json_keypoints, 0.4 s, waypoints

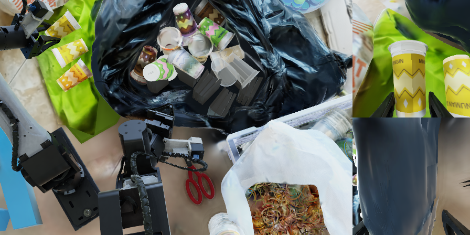R 252 206 84, 65 43 -63, -44 -46 -77, 84. L 129 583 45, 75 -1 -66, 1 -100 2, 46. Camera 147 2 1049, 13 20 -97, 84 -54 0
{"right": {"points": [174.2, 154.4, 158.8, 274.9, 230.3, 124.0, 229.3, 182.5, 43.5]}, "left": {"points": [38.6, 584.6, 123.6, 129.2, 550.4, 45.4, 128.9, 616.5, 44.0]}}

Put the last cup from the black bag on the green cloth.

{"right": {"points": [171.5, 156.3, 173.5, 273.8, 233.0, 145.7, 230.1, 190.1, 61.6]}, "left": {"points": [35.2, 584.2, 133.3, 125.9, 550.4, 54.8, 125.5, 617.4, 54.2]}}
